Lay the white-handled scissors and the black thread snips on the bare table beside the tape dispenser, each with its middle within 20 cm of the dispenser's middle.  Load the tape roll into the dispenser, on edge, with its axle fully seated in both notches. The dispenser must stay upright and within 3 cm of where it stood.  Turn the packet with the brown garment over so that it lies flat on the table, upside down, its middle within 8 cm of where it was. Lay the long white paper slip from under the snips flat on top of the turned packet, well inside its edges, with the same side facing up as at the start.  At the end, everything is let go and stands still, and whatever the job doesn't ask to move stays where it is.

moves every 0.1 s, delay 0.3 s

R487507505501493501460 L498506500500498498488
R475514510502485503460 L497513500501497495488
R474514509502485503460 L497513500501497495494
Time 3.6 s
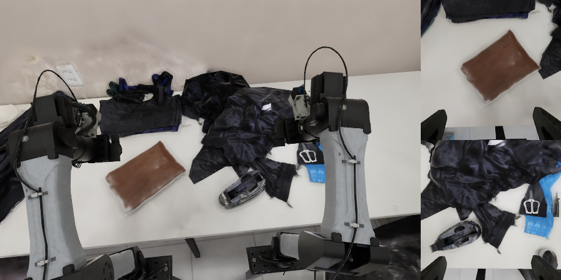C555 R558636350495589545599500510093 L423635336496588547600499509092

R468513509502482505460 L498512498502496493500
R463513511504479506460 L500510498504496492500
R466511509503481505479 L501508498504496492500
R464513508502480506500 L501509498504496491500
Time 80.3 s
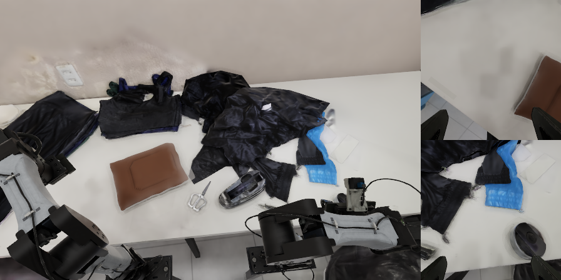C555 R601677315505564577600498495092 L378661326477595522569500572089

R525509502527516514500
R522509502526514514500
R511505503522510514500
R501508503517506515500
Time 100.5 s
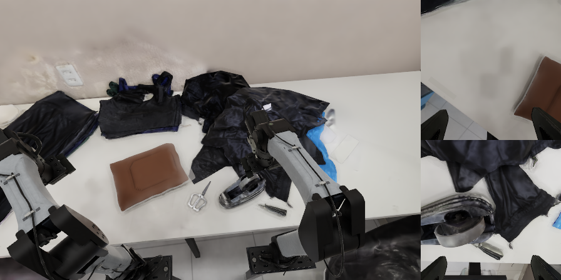C555 R545677344512599512595485528092 L378661326477595522569500572089

R530487518509507501500
R539488521510510501500
R527490516508506501500
R527493516507506501500
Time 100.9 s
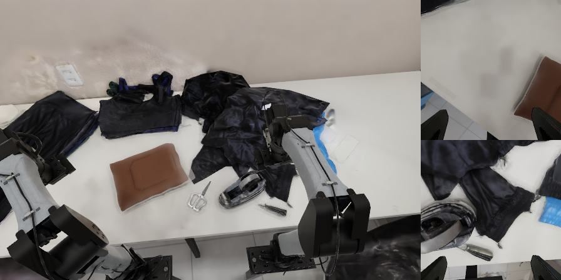C555 R557674348512598516598486513092 L378661326477595522569500572089

R531495518507507501500
R539496520508510500500
R528496515506506500500
R528496515505506500500
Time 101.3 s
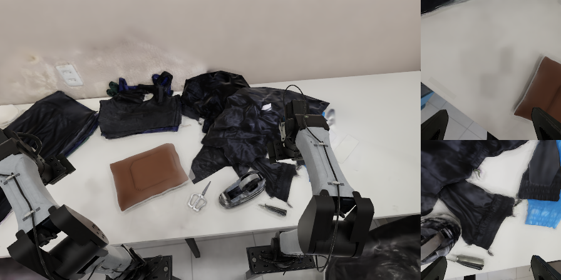C555 R566672352513597521599486502092 L378661326477595522569500572089

R532495519506507500500
R541495522508510500500
R529496516506507500500
R529496515506507500500
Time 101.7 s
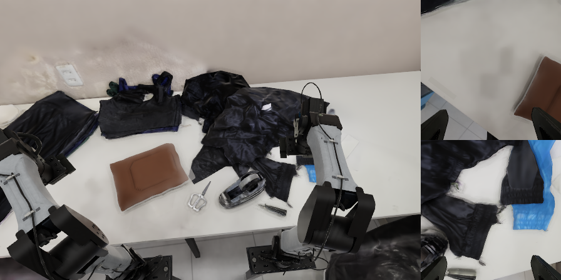C555 R578673357515596525599488489092 L378661326477595522569500572089

R533495518507508500500
R542495520508511499500
R530496515506508499500
R530496515506509499500
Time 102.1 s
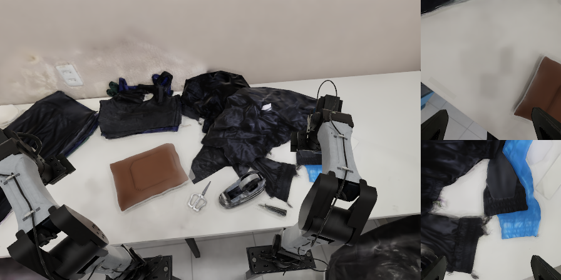C555 R587673361517595528597489479092 L378661326477595522569500572089

R534495517507510500500
R543494520508513499500
R532496514506510500500
R531496515506510500500
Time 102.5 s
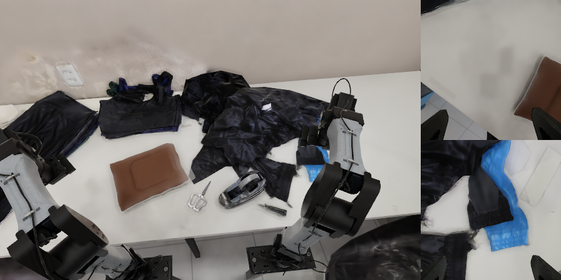C555 R599673367521592532594490468092 L378661326477595522569500572089

R535495517508512499500
R544496520509514499500
R532498513506511499500
R532501513506511499500
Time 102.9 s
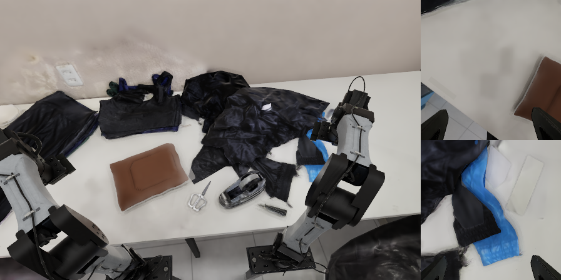C555 R609673371525590534590491457092 L378661326477595522569500572089

R536502516507512499500
R545504518508514498500
R534505511506512499500
R531510510505512499500
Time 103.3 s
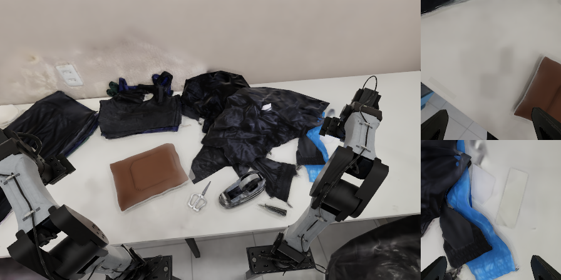C555 R619674376529588537585494447092 L378661326477595522569500572089

R534511513506513497500
R539514514507514497500
R532513507504512498500
R524515503502510498500
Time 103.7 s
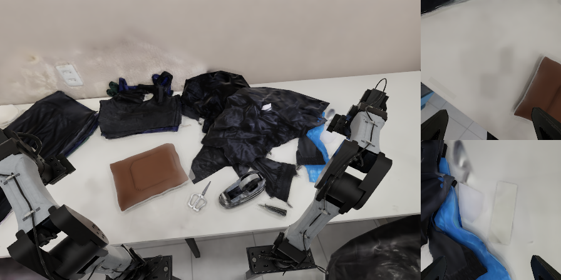C555 R629677381534585540578498438092 L378661326477595522569500572089

R519513504502507497500
R516514503502506497500
R513517499500505498500
R510520496499505499500
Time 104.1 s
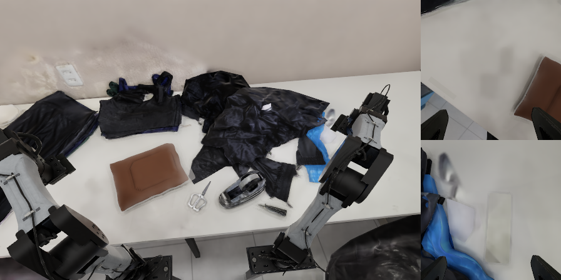C555 R636683384537584540573500432092 L378661326477595522569500572089

R508522493498505500500
R507523493497505500500
R507522493497505500500
R508520494497504500500
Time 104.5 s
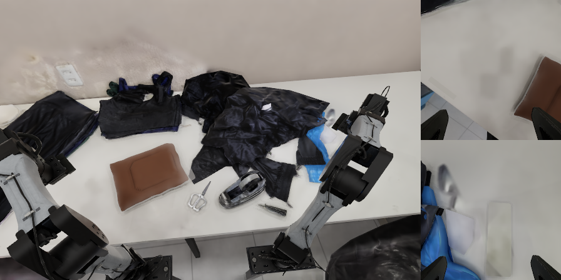C555 R638685386540581542572501430092 L378661326477595522569500572089

R508520493497504500500
R507517493498504500500
R506514493498504500500
R505512493497503500500
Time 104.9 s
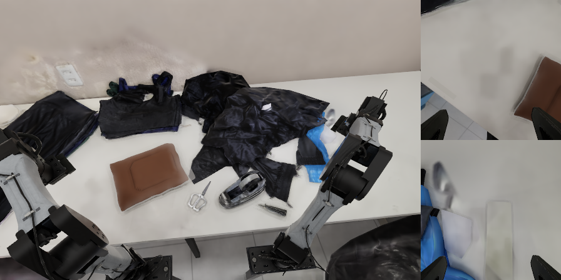C555 R639688386540582541571501429092 L378661326477595522569500572089

R505511493497503500500
R505511493497503500500
R505511493497503500500
R504509494498503500500
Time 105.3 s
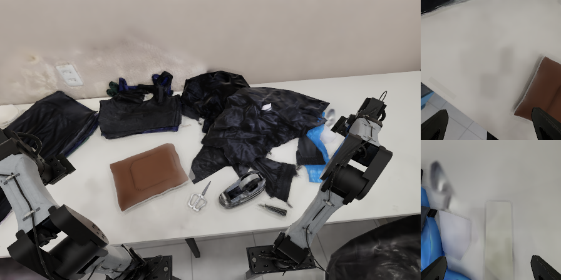C555 R639689386540582541571501429092 L378661326477595522569500572089

R502506496
R501503498
hold
hold
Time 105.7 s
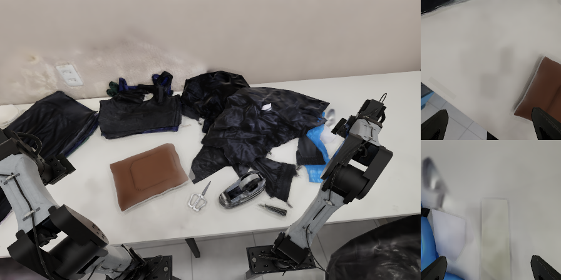C555 R640691384541583539569500427092 L378661326477595522569500572089

hold
R504514501500500500482
R508526502500499500482
R506526499499499501492
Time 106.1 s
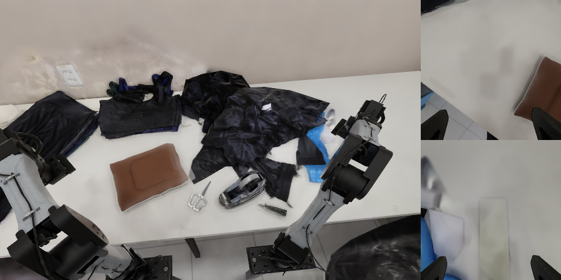C555 R640691384541583538568500427092 L378661326477595522569500572089

R504528498
R503522501
R503519504
R500515501
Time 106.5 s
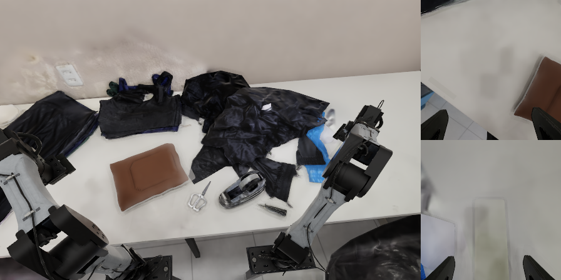C555 R643699384542583538567500426075 L378661326477595522569500572089

R499514501
R499511502
R499510502
R497511501499497501500
